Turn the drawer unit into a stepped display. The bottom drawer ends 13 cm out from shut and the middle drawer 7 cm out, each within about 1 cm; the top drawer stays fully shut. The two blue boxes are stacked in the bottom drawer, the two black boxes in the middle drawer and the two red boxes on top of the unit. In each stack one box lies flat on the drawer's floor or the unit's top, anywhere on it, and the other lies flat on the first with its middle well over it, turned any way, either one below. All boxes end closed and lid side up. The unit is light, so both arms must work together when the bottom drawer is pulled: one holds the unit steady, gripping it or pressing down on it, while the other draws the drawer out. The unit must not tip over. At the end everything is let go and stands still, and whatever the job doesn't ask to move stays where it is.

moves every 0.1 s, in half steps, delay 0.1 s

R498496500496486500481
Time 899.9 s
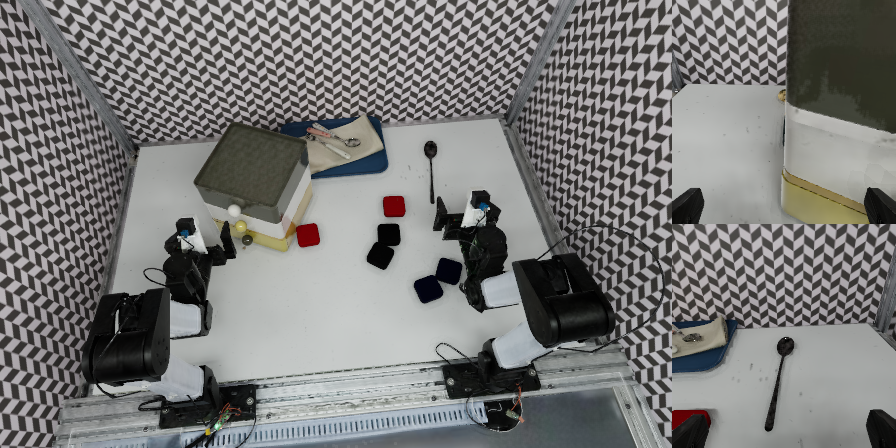C560 R570702385495509599600501505095 L420707370495517598600497506093

R498492500492470499481
R494488499488458497490
R482484502488448497500
R455500510486440495500
R440520514484436494500
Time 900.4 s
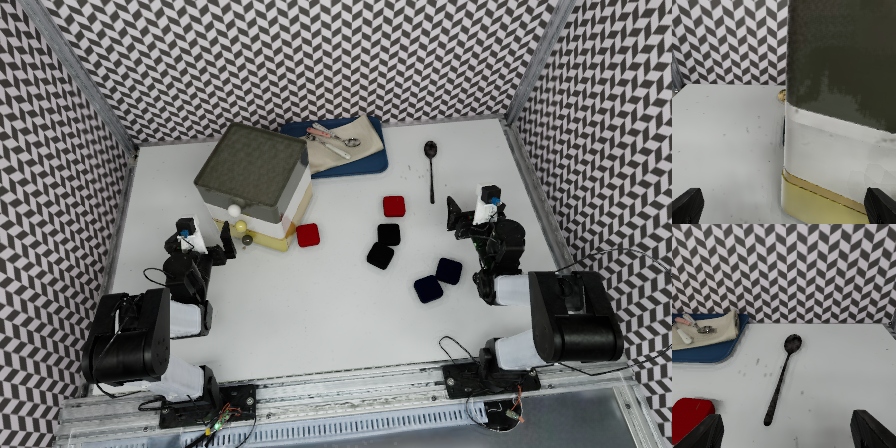C560 R573700385481513597598501519076 L420707370495517598600497506093

R432534517482436494500
R434538518483438492500
R438534518487440493500
R442528516489442491500
R444532515489442491500
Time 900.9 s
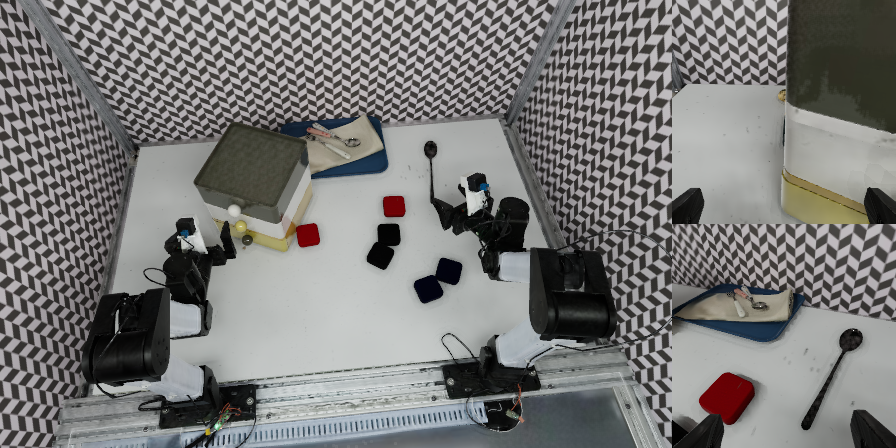C560 R563705390450523583586501551076 L420707370495517598600497506093

R446532513489442491500
R447534511489442489500
R449538509489442489500
R447540505487442489500
R447542503487442489500
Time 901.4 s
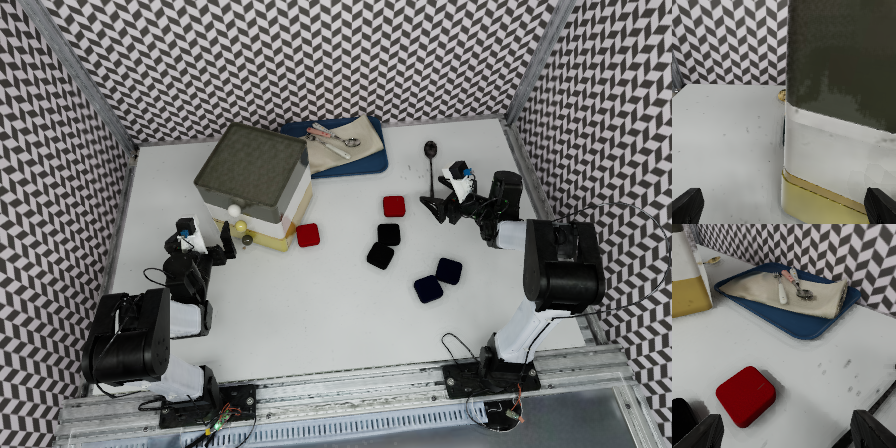C560 R554710396428531562565499576076 L420707370495517598600497506093

R446544499487442489500
R442544494487440491500
R445546489485442490500
R449544483485446490500
R460536474484456494500
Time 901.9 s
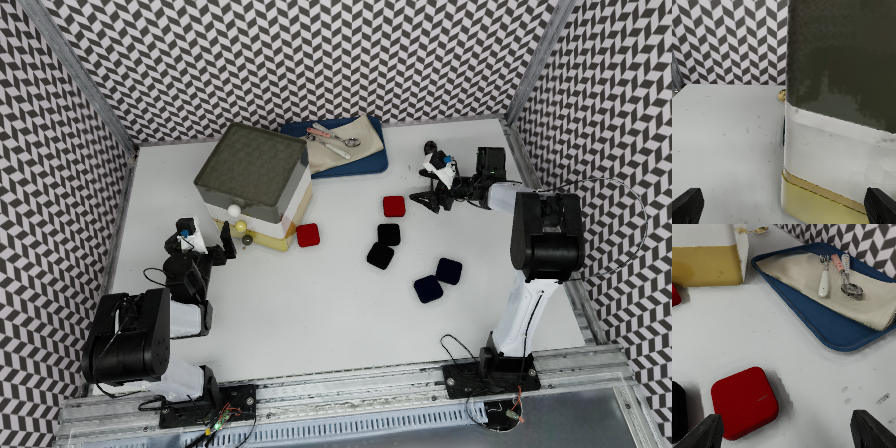C560 R547716403416541537538495592076 L420707370495517598600497506093

R467532467486458497500
R473530465486460497500
R475526467486462499500
R479520466486472501500
R479520464486472501500
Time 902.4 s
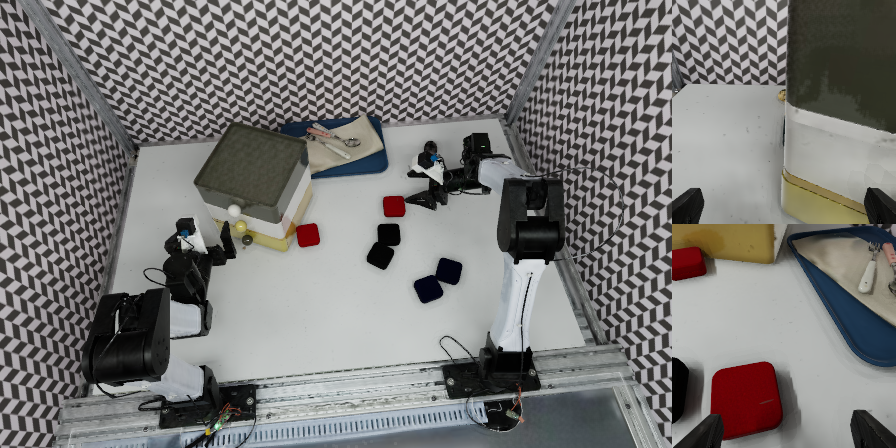C560 R543721403414548517516495599076 L420707370495517598600497506093

R481518466488472501500
R480520474488470499500
R481522470488472499500
R485518466486480499500
R489512467486486501500
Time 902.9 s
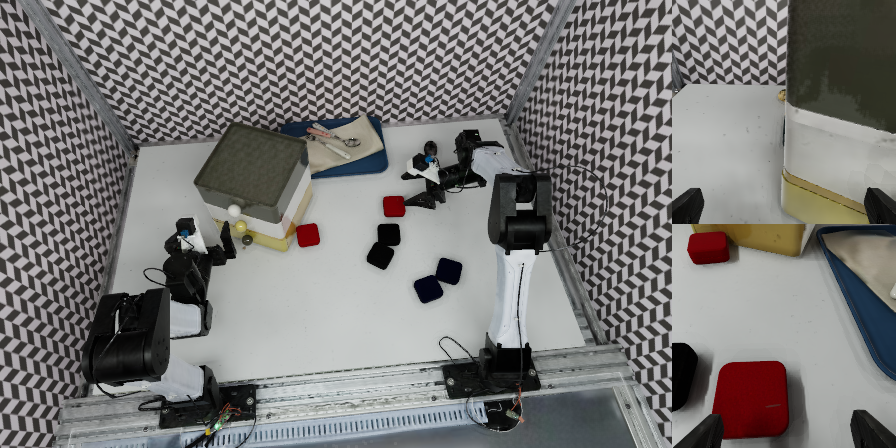C560 R541723402414550503500494600076 L420707370495517598600497506093

R493508471486492501500
R494506481488494503500
R494508483488496503500
R493508485488498503500
R492508483488498503500
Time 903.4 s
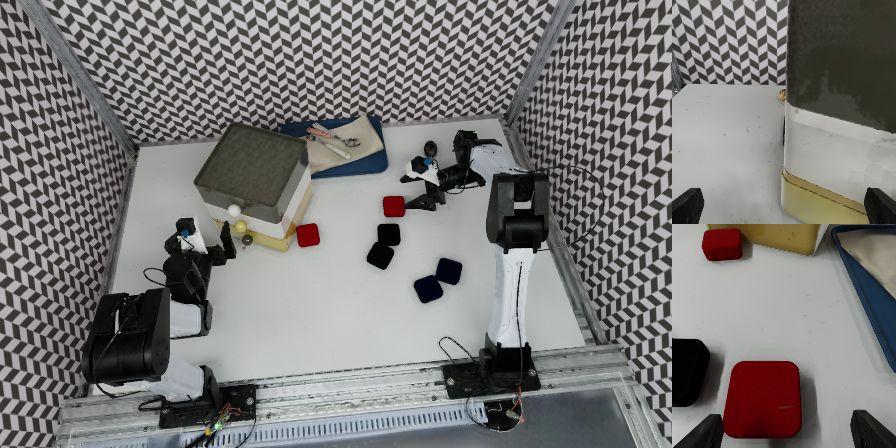C560 R541723400414551500497495600076 L420707370495517598600497506093

R493508485488498503500
R493508485488498503500
R493508485488498503500
R493508485488498503500
R493508485488498503500
R493506487488498503500
R493502489492498503500
R495498493
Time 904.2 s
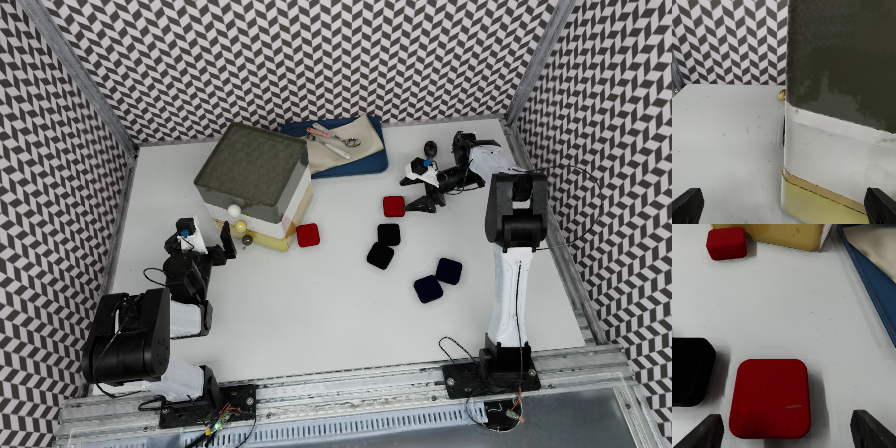C560 R541725399414551497496500600076 L420707370495517598600497506093

R494496495
R496496498
R496496498
R496496498
R496494500
R496496498
R496496500
R496496500
R496496500
R496496500
R492498495
R487498491
R485502486
R483502484
